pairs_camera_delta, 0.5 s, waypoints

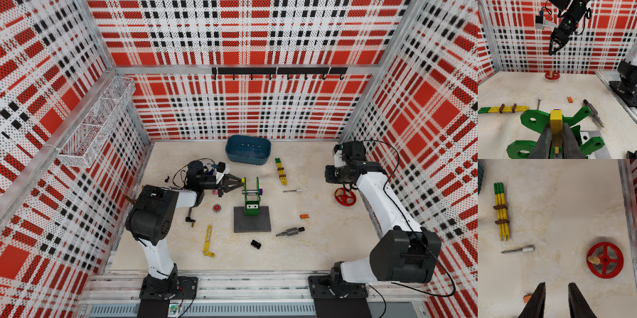R 376 69 851, 1 14 99, 100 5 -2, 22. L 7 94 834, 100 -2 3, 3 74 -67, 9. Camera 895, 0 -64 -77

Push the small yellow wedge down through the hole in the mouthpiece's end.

R: position x=+0 y=+0 z=+0 rotation rx=+0.0 ry=+0.1 rz=+0.0 grip=-1 | L: position x=+2 y=+1 z=-4 rotation rx=+2.4 ry=+1.3 rz=+0.3 grip=-9
